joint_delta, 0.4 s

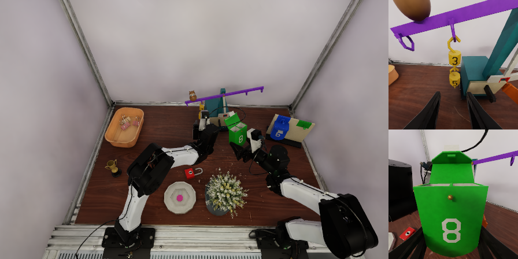R joints 16 73 24 43 -23 -1, 347 -140 199, 78 61 -11, 61 -79 -2, 70. L joints -44 119 75 26 -47 -12, 476 13 159, 97 8 -22, 8 -100 -2, 47. Camera -147 63 894, 62 -1 -79, 0 -100 2

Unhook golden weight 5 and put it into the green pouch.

R500500500500500500490 L497517515501484486499
